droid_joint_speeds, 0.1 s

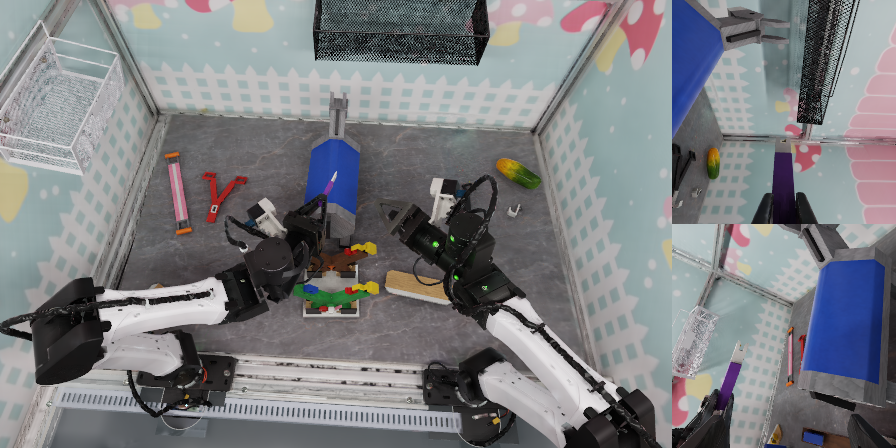R joints 30 52 35 6 -15 59, 276 -98 264, 69 70 -19, 21 -45 -87, 72. L joints -62 71 37 35 -41 -90, 274 31 281, 94 -35 0, 1 2 100, 12. Camera -145 -12 944, 49 2 -87, 6 -100 1

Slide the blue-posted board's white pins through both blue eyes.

[-0.66, 0.06, 0.12, -1.16, -0.41, -1.92, 0.16, 0.33, -0.12, 0.60, -1.28, 0.55, 0.49, 1.00]
